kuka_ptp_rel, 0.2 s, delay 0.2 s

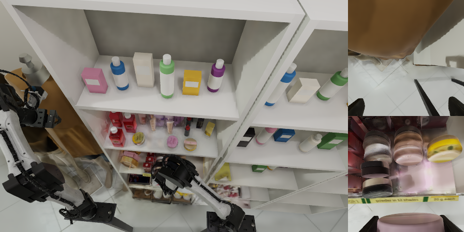R joints 60 158 63 28 31 58, 269 -15 128, 61 4 -79, -5 -100 -9, 66. L joints 41 91 110 -88 19 37, 278 477 662, 47 -2 -88, -1 -100 2, 94. Camera -110 -46 1315, 57 2 -82, 7 -100 2

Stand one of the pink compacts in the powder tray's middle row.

R: PTP_REL {A1 -1.61, A2 2.82, A3 3.32, A4 0.38, A5 -0.75, A6 -1.42}
R: GRIP(63.4)
